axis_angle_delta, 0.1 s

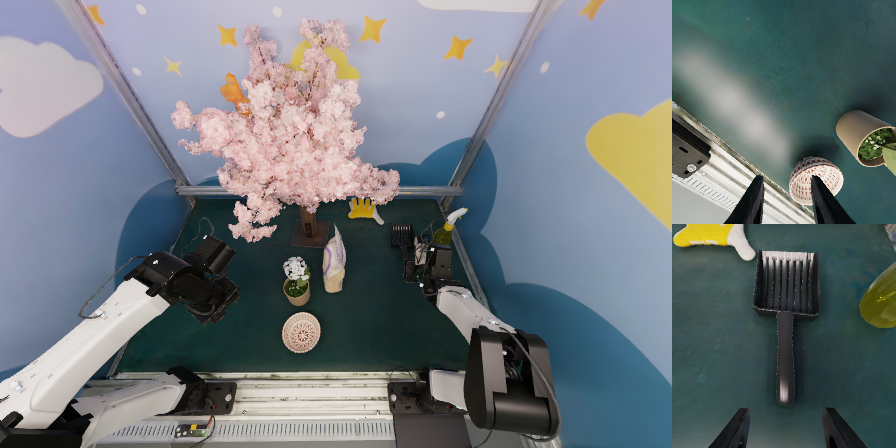R 359 -327 91, 70 -1 -71, -2 -100 0, 54. L 183 216 184, 14 -5 -99, 81 -57 14, 35. Camera -45 -55 805, 63 -1 -78, 0 -100 1

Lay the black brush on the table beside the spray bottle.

right position: 0.5 0.0 1.3; rotation: -0.22 -0.88 0.42 2.4; gripper: 5.5
left position: 0.0 0.0 0.0; gripper: 3.6
